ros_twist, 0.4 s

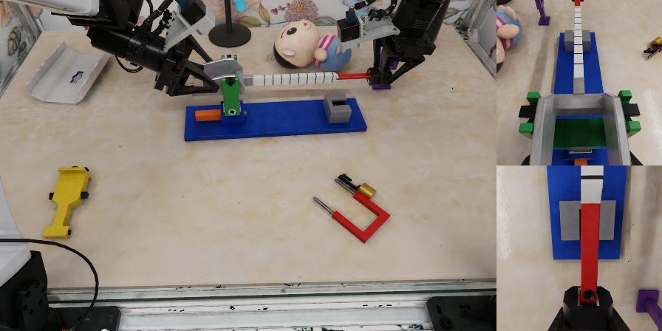R 404 -219 105, -1 17 -99, 100 4 -1, 32. L 393 92 116, 4 -86 -51, -100 -4 0, 56. Camera -111 36 481, 63 -1 -77, -2 -100 -1

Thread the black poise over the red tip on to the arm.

right_twist: {linear: {x: 0.000, y: 0.010, z: 0.001}, angular: {x: 0.00, y: 0.00, z: 0.00}}
right_gripper: {position: 0.017}
left_twist: {linear: {x: 0.000, y: 0.000, z: 0.000}, angular: {x: 0.00, y: 0.00, z: -0.01}}
left_gripper: {position: 0.041}
